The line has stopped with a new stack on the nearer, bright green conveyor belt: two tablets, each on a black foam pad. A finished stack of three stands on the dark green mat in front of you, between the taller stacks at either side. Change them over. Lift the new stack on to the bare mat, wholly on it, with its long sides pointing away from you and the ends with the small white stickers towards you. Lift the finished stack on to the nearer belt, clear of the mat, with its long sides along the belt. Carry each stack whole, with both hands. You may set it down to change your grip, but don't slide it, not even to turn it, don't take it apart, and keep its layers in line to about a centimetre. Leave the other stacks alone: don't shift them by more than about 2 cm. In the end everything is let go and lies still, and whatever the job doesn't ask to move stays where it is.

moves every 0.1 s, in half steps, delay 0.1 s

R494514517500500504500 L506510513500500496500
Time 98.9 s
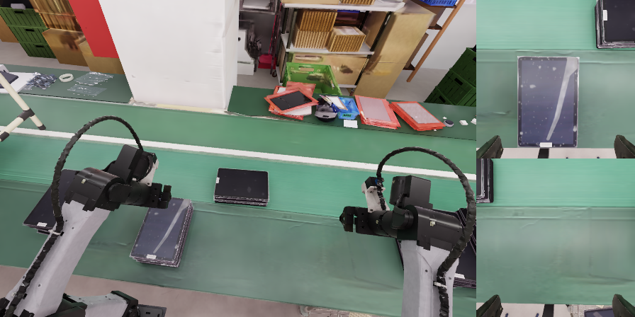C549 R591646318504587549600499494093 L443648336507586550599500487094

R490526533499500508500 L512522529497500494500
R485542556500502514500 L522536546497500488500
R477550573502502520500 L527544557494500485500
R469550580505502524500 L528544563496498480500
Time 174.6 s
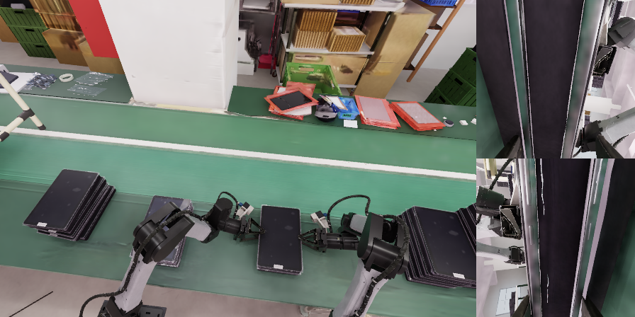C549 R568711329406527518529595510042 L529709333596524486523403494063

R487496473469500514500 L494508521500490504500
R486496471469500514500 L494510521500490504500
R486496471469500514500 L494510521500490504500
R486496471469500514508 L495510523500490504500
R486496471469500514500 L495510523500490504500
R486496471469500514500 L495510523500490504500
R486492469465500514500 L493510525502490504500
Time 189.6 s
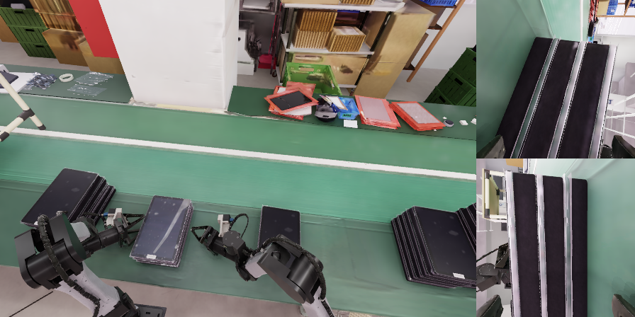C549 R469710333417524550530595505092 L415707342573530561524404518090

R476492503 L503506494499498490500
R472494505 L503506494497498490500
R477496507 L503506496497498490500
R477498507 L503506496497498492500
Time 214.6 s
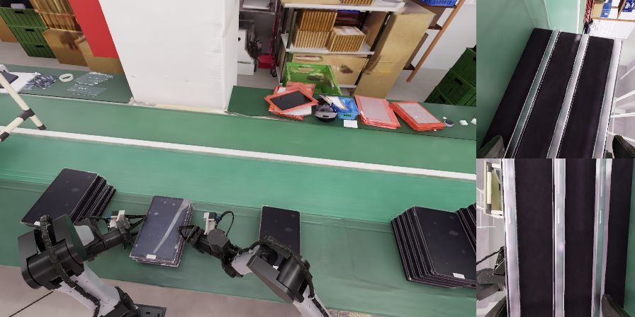C549 R455710334415522548529595507075 L418707342574526562517403520090

R462450466510484517500 L546480478491506475500
R462450466510484517500 L546480478491506475500
R462450466510484517500 L546480478491508475500
R462450466510484517500 L546480478489508473500
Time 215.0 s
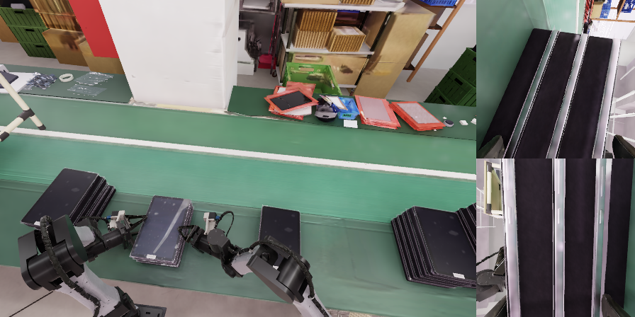C549 R455710334415522548529595507075 L418707342574526563517403519091

R462450466510484517500 L546480478489508473500
R462450466510484517500 L546480478489508473500
R462450468510484517500 L546480478489508473500
R462450466510484517500 L546480478489508473500
R462450466510484517500 L546480478489508473500
R462450466510484517500 L546480478489508473500
R460420469515482524490 L546462480492508467500
R458392471520482532490 L548442480495508458500
R460390471518482530504 L548438480493508459500
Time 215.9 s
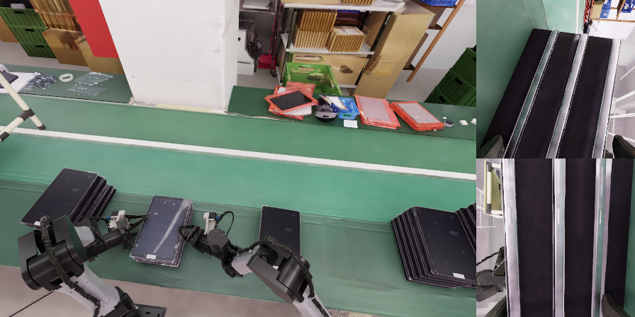C549 R455710334415522548529595507075 L418707342574526563517403519091

R460390471517482528500 L548434480493506457500
R460386469517484528500 L546430482493506457500
R460382469517484526500 L544424485495506458500
R460382469517484526500 L542422485495508460500
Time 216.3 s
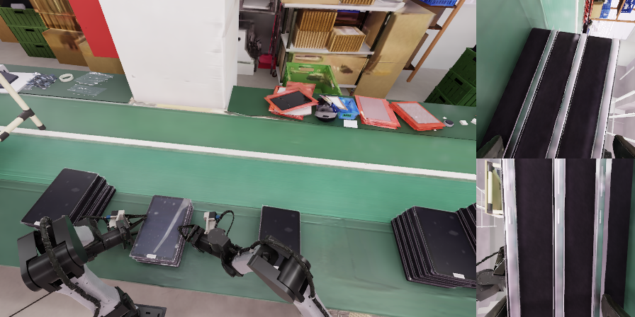C549 R455708334415522548529596507075 L418705342574526563517403520091

R460382469517484526500 L543420487497508460500
R460386469519484526500 L543424487497508462500
R460390469519484526500 L543428487500506464500
R460392471519484526490 L543430487500506464500
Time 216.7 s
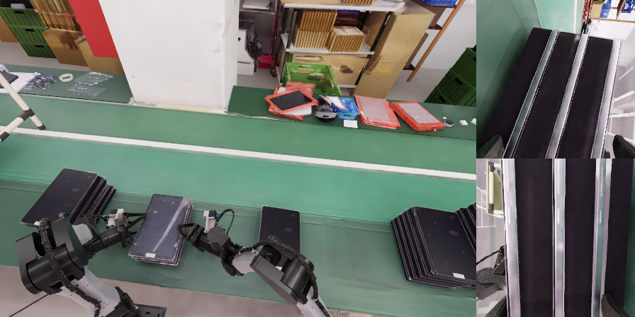C549 R455706334415522548528596507075 L418703342574526562516404521091

R460394471519484526504 L543432487500506464500
R460396469517484526500 L543436487500506464500
R462398468517484526500 L543440487499506462500
R462400468517484524500 L543442487499508462500
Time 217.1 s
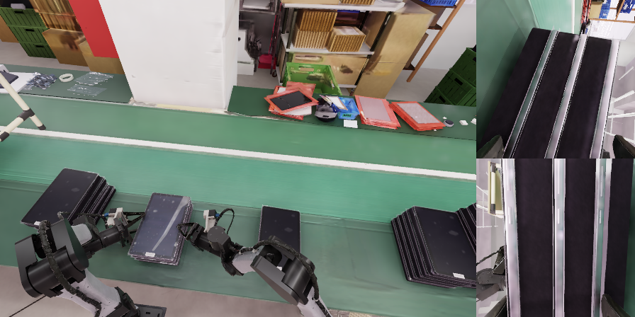C549 R455705334415521548528596507075 L418702342574526562516403520091

R462400468517484524500 L543442487500508464500
R462402468517484524500 L543442487500508464500
R462402468519484524500 L543444487500506464500
R460402469519484526500 L543444487500506464500
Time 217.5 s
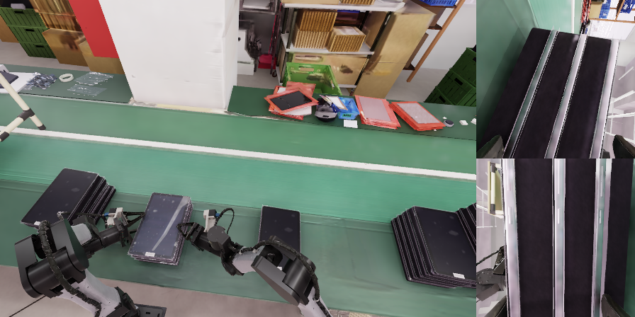C549 R455705334415522548528596507075 L418701342574526562516403520091

R460402469519484526500 L543444487500508464500
R462402468519484526500 L543442487500508464500
R460402469519484526500 L543442487500508464500
R462404468519484526500 L543444487499508462500
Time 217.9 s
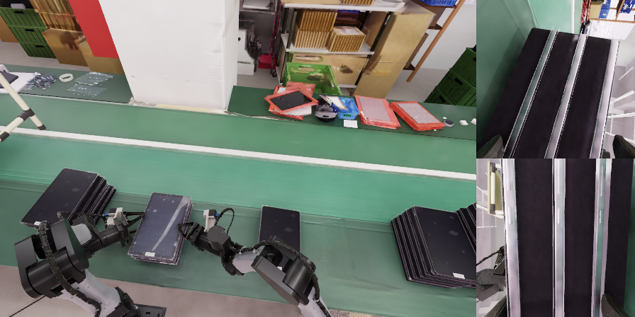C549 R455705334415522548528596507075 L418701342574526562516403520091

R462402468519484526500 L543444487499508462500
R468394470521486526500 L547448486500508466500
R475386473523486527500 L551454486502508469500
R485384478523488525500 L557448487502510469500
